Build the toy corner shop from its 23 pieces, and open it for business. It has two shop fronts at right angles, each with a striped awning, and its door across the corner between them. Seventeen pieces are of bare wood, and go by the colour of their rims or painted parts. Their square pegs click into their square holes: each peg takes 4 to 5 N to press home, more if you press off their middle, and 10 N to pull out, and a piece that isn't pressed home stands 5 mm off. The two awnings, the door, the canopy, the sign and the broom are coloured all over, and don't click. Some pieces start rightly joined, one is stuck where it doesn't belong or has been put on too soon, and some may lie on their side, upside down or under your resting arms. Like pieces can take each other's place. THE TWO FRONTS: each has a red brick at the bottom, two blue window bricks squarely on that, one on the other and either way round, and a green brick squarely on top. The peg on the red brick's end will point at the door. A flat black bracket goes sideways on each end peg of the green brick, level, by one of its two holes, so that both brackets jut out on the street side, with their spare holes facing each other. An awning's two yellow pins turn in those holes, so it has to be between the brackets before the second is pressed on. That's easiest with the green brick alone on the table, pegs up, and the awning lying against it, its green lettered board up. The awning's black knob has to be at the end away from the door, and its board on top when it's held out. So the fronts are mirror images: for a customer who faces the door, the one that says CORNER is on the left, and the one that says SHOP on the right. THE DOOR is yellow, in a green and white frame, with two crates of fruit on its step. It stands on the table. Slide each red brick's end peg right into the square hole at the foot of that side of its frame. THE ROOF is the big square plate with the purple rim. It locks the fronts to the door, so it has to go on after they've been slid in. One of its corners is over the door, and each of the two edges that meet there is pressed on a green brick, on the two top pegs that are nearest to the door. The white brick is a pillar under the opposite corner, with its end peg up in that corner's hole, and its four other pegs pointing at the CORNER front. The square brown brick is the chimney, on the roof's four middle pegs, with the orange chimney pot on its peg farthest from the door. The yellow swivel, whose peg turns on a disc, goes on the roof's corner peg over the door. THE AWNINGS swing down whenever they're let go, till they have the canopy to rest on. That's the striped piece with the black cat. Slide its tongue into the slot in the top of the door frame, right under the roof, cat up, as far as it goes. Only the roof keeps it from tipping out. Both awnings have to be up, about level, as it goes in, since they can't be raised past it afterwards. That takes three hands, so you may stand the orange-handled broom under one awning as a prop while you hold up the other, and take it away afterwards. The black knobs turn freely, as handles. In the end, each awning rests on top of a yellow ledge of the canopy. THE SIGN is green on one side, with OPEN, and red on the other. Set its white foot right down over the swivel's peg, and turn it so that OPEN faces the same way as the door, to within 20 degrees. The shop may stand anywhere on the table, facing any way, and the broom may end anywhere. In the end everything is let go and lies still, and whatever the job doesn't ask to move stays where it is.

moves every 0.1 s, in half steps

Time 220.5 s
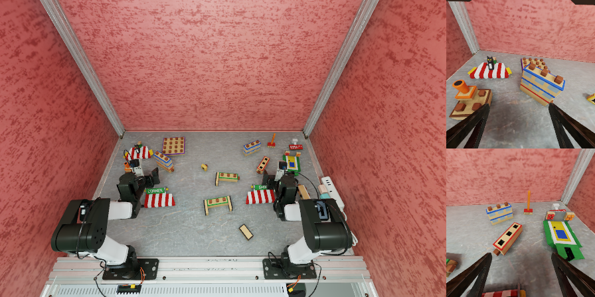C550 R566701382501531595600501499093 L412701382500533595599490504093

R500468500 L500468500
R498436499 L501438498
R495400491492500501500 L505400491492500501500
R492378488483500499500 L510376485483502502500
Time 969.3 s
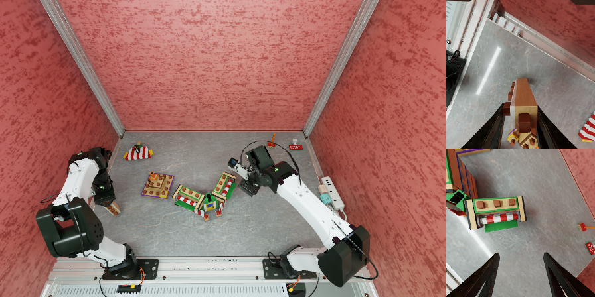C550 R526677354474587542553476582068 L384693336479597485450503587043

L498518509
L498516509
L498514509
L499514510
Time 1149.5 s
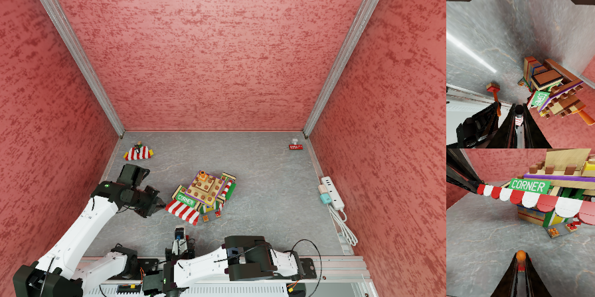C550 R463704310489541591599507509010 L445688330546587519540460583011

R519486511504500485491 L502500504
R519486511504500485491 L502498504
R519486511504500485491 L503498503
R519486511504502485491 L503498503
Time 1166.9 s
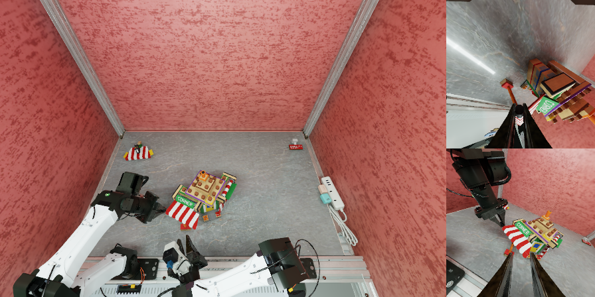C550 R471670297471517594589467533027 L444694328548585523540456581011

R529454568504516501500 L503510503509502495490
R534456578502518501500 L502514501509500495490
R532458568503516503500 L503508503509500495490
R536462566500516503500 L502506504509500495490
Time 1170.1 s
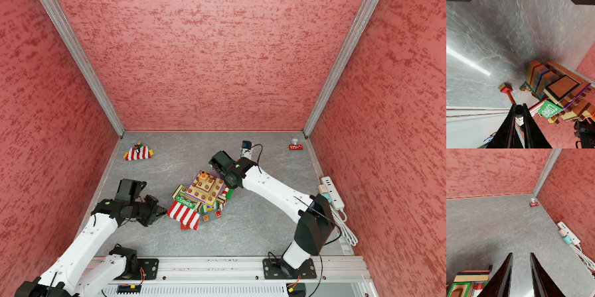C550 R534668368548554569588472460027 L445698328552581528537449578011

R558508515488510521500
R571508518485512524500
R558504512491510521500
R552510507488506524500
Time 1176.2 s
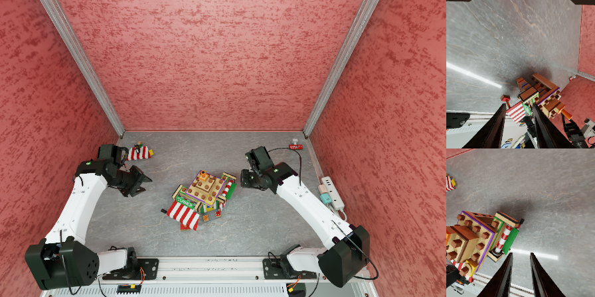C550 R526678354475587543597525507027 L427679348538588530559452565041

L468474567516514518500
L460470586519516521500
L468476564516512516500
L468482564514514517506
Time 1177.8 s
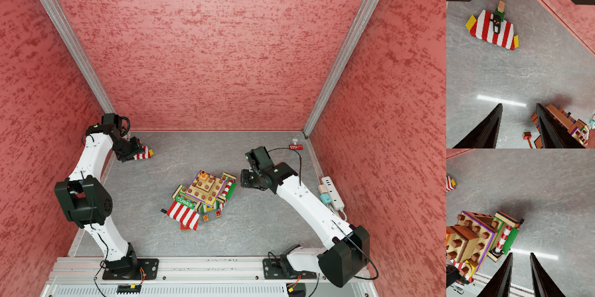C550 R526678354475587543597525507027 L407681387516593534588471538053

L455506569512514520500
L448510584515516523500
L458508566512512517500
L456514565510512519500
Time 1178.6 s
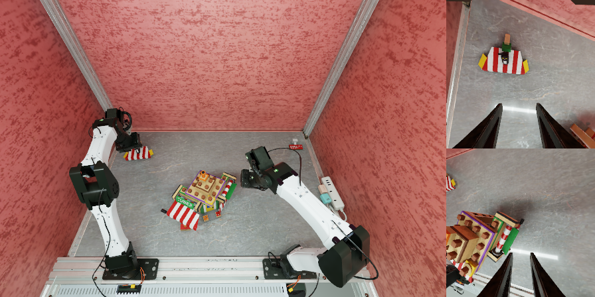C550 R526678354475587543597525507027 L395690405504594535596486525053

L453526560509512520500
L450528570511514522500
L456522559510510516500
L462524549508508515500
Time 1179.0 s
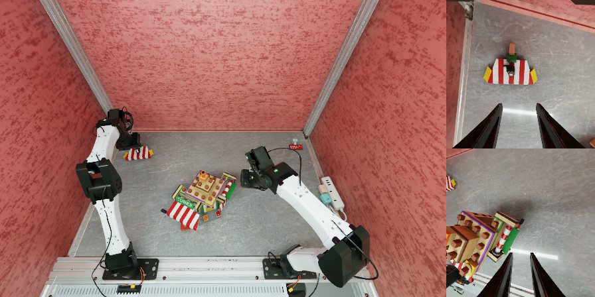C550 R526678354475587543597525507027 L390697411499594534598494519053

L467516543508506512500
L470514545511506512500
L471514544511506509500
L475514536509504508500
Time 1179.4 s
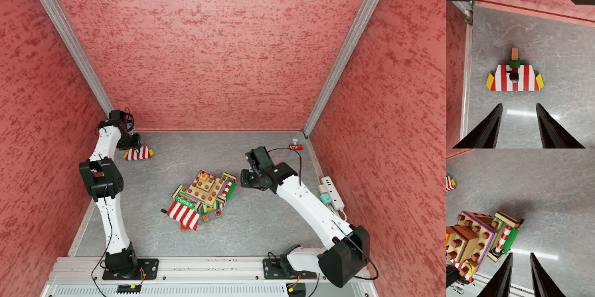C550 R526678354475587543597525507027 L388701415496594535599499515053

L477510533511502506500
L482506532510500503500
L484506531510500503500
L486512530509498502500
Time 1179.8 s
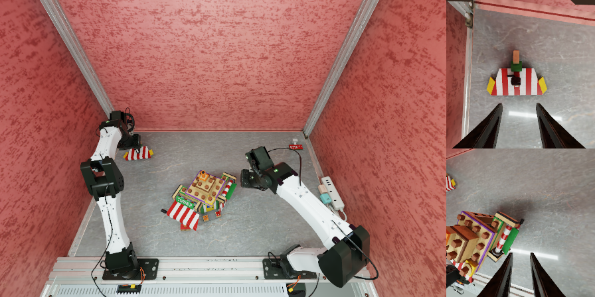C550 R526678354475587543597525507027 L387703416495593535599500514053

L487514528509498502500
L487506525509498502500
L488500524510498501500
L489500522508498499500
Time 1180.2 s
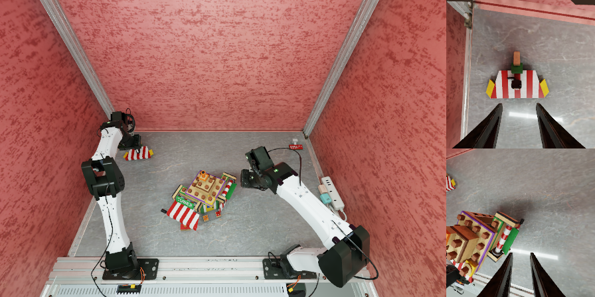C550 R526678354475587543597525507027 L386704417495593536599501514053

L489500519507498501500
L490500518507498501500
L490498518507498501500
L490498518508498499500
L490498518508498499500
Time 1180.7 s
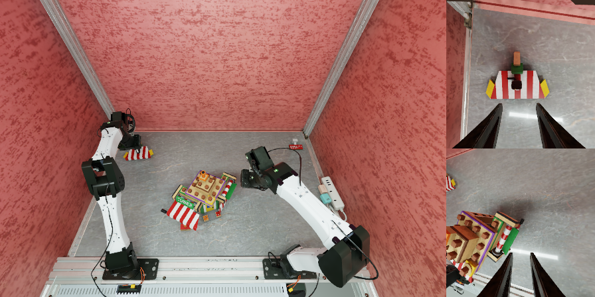C550 R526678354475587543597525507027 L386705417494593536599501514053

L490498518508500499500
L492498516507500501500
L492498516506498499500
L492498516506498499500
L492498516506498499500
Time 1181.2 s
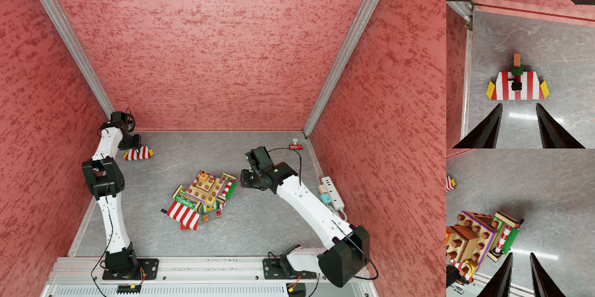C550 R526678354475587543597525507027 L386704418494593536599501514053

L491498514506498499500
L491498514506498499500
L491498514506498499500
L491498514506498499500
L491498514506498499500
L491498514506498499500
L491498514506498499500
L494498513
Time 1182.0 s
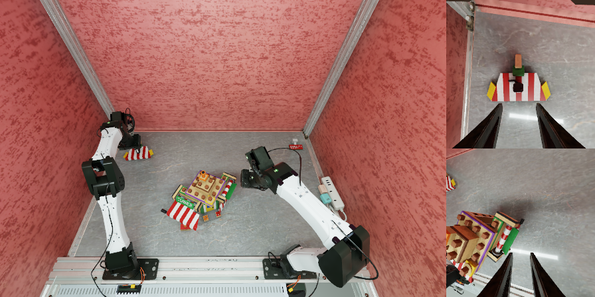C550 R526678354475587543597525507027 L385705419494593537599501514053

L497496510
L501496506
L502496504
L502496504
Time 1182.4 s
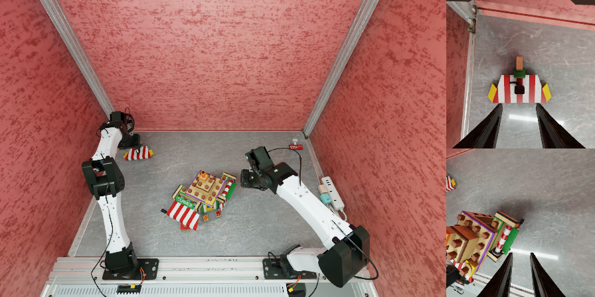C550 R526678354475587543597525507027 L384705419494592538599501514053

L502498501
hold
L502514501
L500530503
L500540503
L502540504
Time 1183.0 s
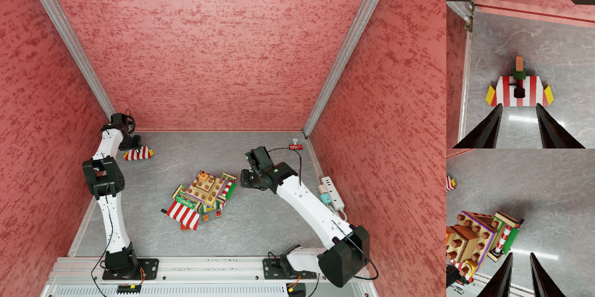C550 R526678354475587543597525507027 L384708420493592538599501514053

L502534510
L502536510
L503532505
L505530504
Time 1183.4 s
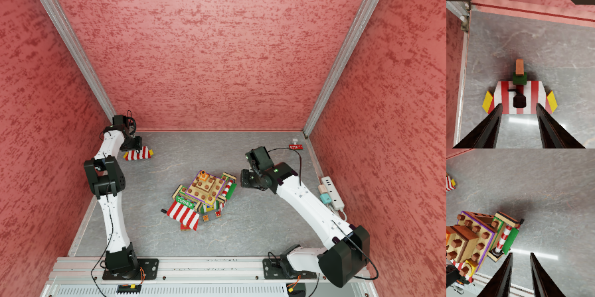C550 R526678354475587543597525507027 L384711422493592539599501514053

L506528502
L506526505
L506526505
L508524506
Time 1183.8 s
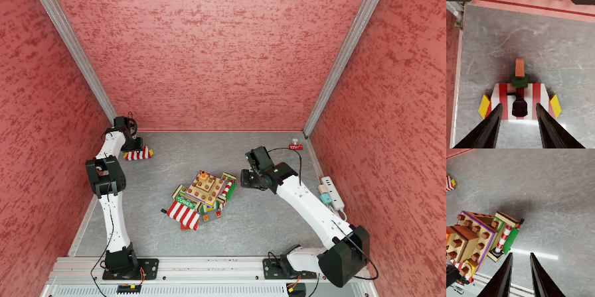C550 R526678354475587543597525507027 L384715422493592539599501514053

L508520506
L508514506
L509506505
L509500505
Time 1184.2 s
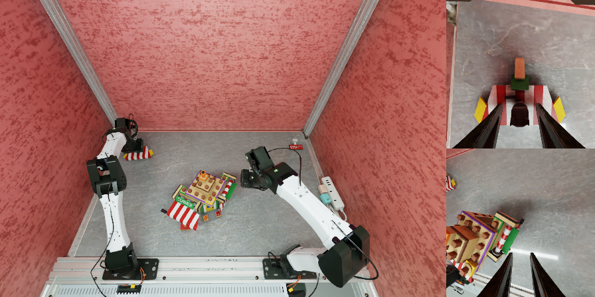C550 R526678354475587543597525507027 L384717423494592538599501514053

L509498505
L510500503
L509500502
L509498502
L509500502
L509500502
L509500502
L509500502
L509500502
L509500502
L507500501
L504500501
hold
L503500500501502498460
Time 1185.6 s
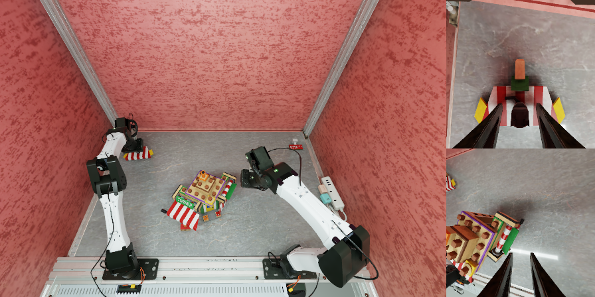C550 R526678354475587543597525507027 L384717423493592539599501515044

L503500500500502500460
L503500500500502500473
L504500498500502500489
L504502498500502500489
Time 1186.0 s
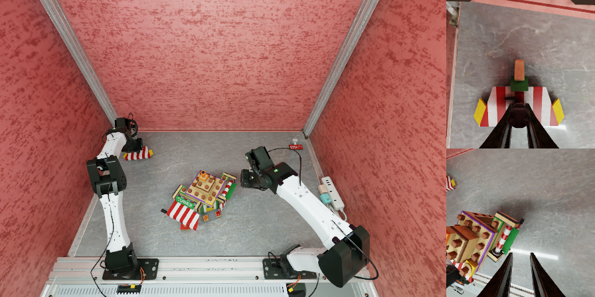C550 R526678354475587543597525507027 L384717423493592539599501515020

L504500498500502500489
L503500497
L503502497
L503502497
L504502495
L504502495
L504502495
L504502495
L504502495
L504502495
L504502495
L504502495
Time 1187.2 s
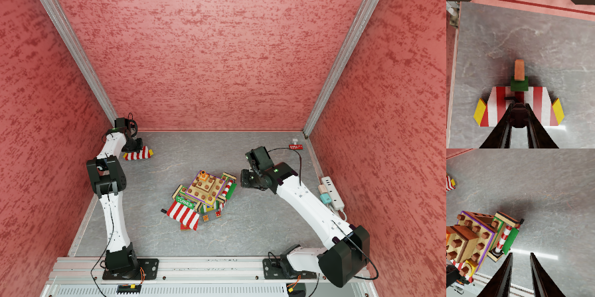C550 R526678354475587543597525507027 L383717423494592540599500515020

L503502497
L501502496
L501500496
R523492514500510500500 L502492491
R548486527500520500500 L502482488
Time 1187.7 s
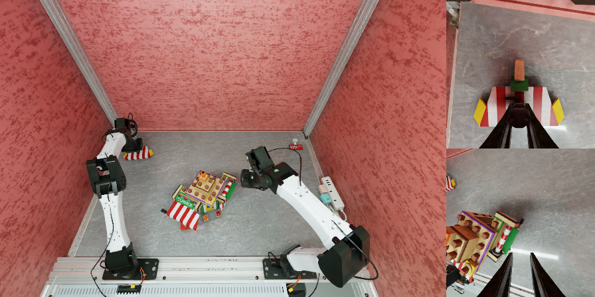C550 R527678354475587543597525505027 L384717423494592540599500515020

R569478536500528500500 L503468481
R578470541502530501500 L503456474
R563468534503524500500 L505450473
R559482529503522500500 L507432467
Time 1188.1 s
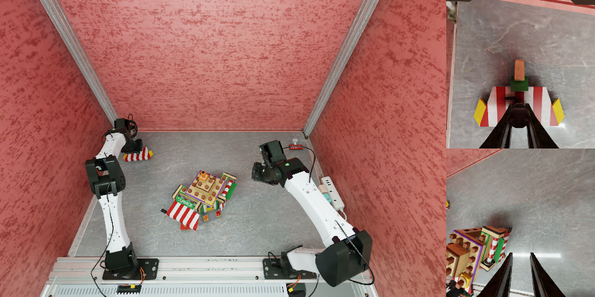C550 R539675360482587546596525489027 L384717421494593537599500515020

R556496523500520500500 L507412464
R540512518500516500500 L508394460
R524526512500508500500 L509382461506500502490
R505524507 L520380460
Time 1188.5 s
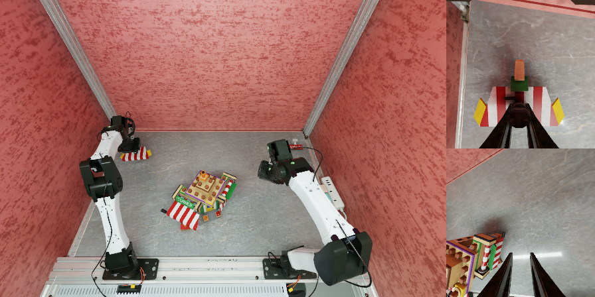C550 R546678361486588546595525481027 L385707415494593537599500515020

R499512507 L532386459502498501490
R495496512 L534412466
R495494512 L548418470496496499490
R497496510 L556414476497494500490
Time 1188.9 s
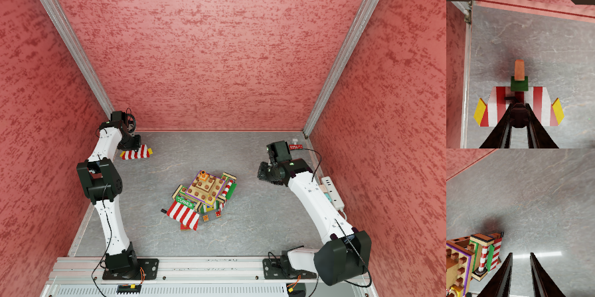C550 R546679361486588546595525481027 L392698411495594535599500514020

R498496509 L562402479499492502490
R498496509 L566400477497492500490
R498496509 L567402473496490499490
R498496509 L564412470493488499490
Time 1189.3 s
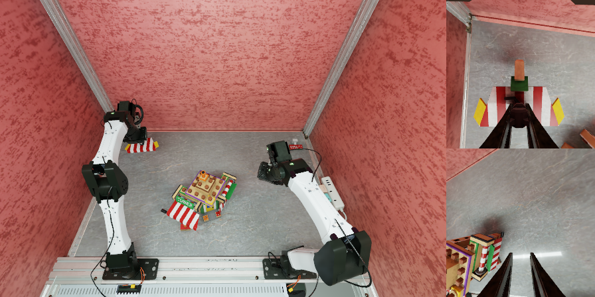C550 R546679361486588546595525481027 L403682411495592538599500514020

R498496509 L540454471488488498490
R498496509 L541480466482488500490
R499498507 L545490459480488499490
R499498504 L532490464486490501490
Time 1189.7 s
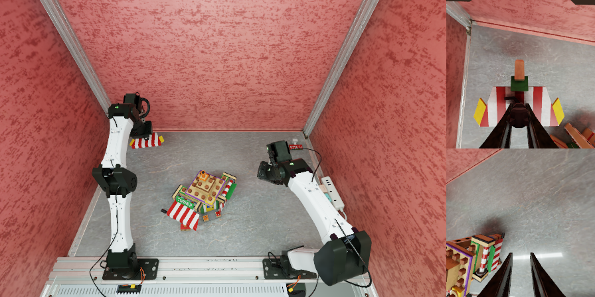C550 R545678362486587547595525481027 L411676411495593537599499517020

L519494461487492500490
L503498471490494502490
L494496482496494502490
L492494488497494503490
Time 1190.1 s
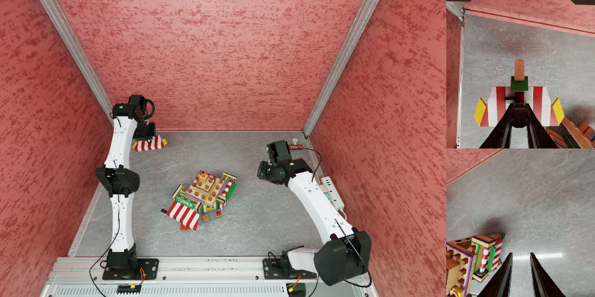C550 R545678362486587548595525482027 L415678408495595531599500517020

L493488489
L494470495506496502490
L494470495506496502490
L492474494504496501490
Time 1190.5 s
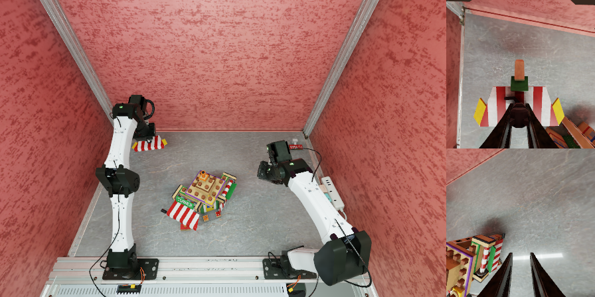C550 R545678362486587548595526482027 L414676408495595532599500517020

L494486492
L494494492
L494496492
L495498493
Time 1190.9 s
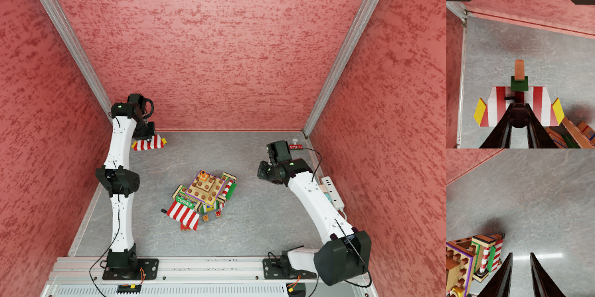C550 R545678362486587548595525482027 L414675407495594533599499517020

L494500495
L494502495
L494502495
L494500495
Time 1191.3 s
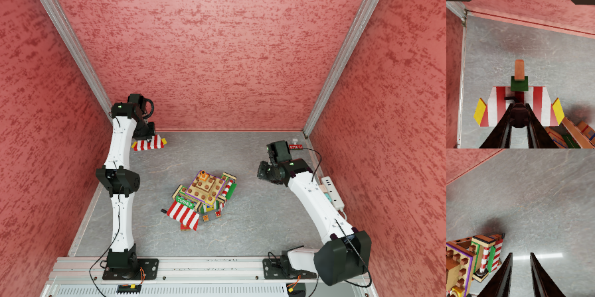C550 R545678362486587548595525482027 L414675407495594533599500517020

L494498495
L494500495
L494500495
L494500495
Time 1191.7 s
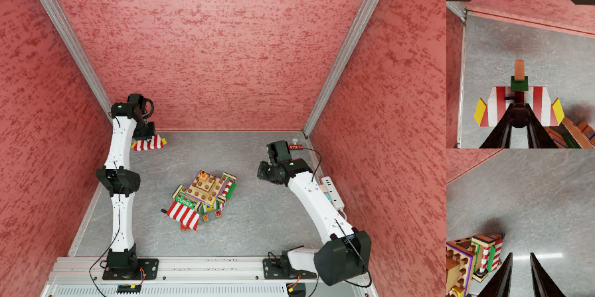C550 R545678362486587548595525482027 L414675407495594532599500517020

L495500496
L494500498
L494500498
L505488497503496500490
L536460494511496499490
L576422487524496496490
L611384473536498491490
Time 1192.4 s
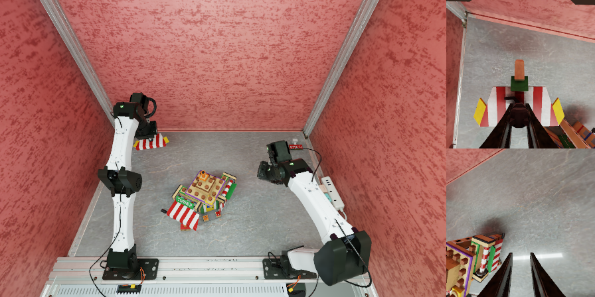C550 R545678362486587548595525482027 L420672407495593536598498518020

L628360456543498486490
L610360440541496482490
L563380440535492483490
L520416454526490488490
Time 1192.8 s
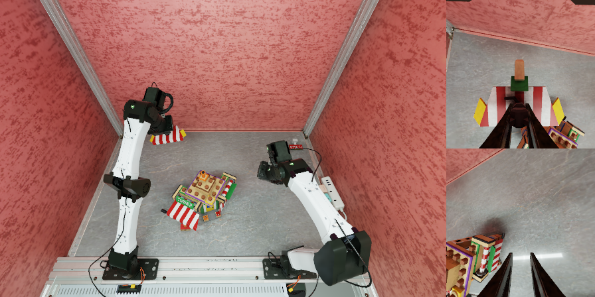C550 R545678362486587548595525482027 L441656403504586550598488513020

L489452470518490494490
L484474479513492497490
L485478480511494499490
L487478481511496499490
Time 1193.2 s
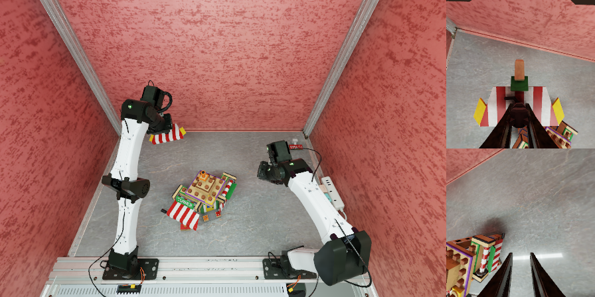C550 R545678362486587548595525482027 L440653402503585552598486517020

L487480481510498501490
L490484481510500501490
L494494485507500501490
L497506487
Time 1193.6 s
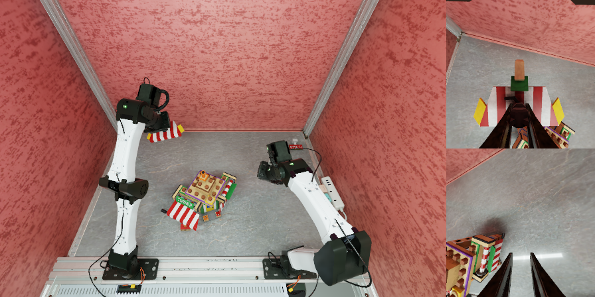C550 R545678362486587548595525482027 L439649401503583555597485517020

L499516489
L499518492
L499518492
L499516492
L499516492
L499516492
L499516492
L499516492
L525502482497500497490
L551492470499498494490
L554490467499498494490
L566480456502498491490
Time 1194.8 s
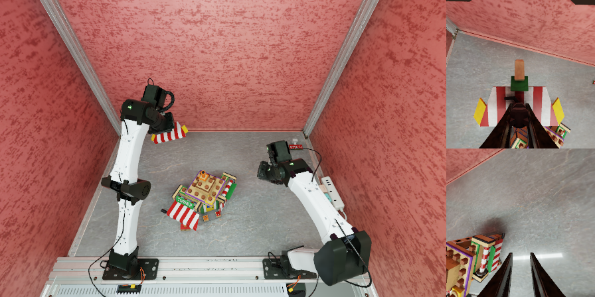C550 R545678362486587548595525482027 L445649399504584555597483518020

L566466448503494490490
L541468456504492493490
L521474468502494494490
L501486480
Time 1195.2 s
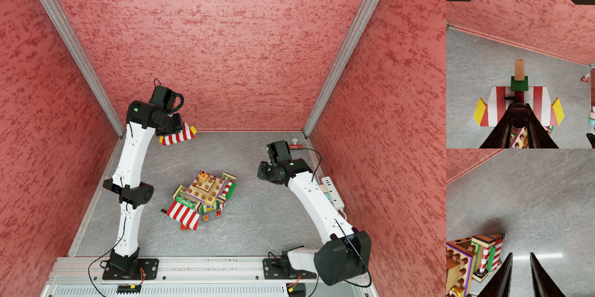C550 R545678362486587548595525482027 L454646394508582557596479517020

L492494488
L493496489
L493492489
L493488489
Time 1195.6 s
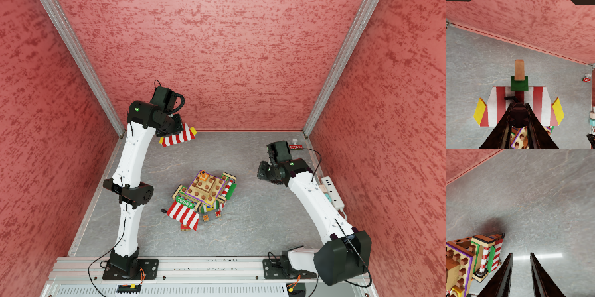C550 R545678362486587548595525482027 L454647394507583555596480518019

L493486489
L495484491
L494484492
L494486492
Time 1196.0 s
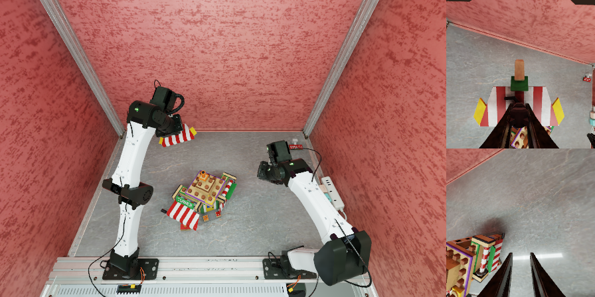C550 R545678362486587548595525482027 L453647394507583555596480519020

L495486493
L495486493
L495484493
L496484492
L501480490506498499490
L507472485507498498490
L514466477509498495490
L519464471512496495490
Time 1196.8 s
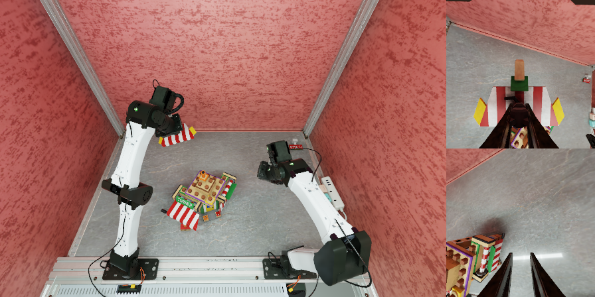C550 R545678362486587548595525482027 L453646393506583556596479520020

L525466461514498493490
L524470452515498492490
L516476446516498490490
L509488445516498490490
